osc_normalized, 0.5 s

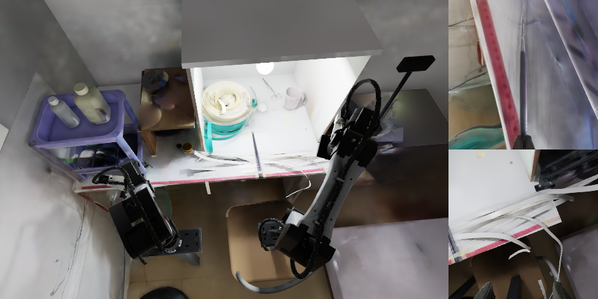R 193 -325 252, 46 -17 -87, -35 -94 0, 48. L 230 395 26, 40 60 -69, 92 -28 29, 3. Camera -159 17 938, 49 -2 -87, -7 -100 -2

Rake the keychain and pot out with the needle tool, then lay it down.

[0.000, 0.000, 0.000, 0.000, 0.000, 0.000, -0.04, 0.024, -0.061, 0.037, 0.226, -0.043, -0.302, 1.00]
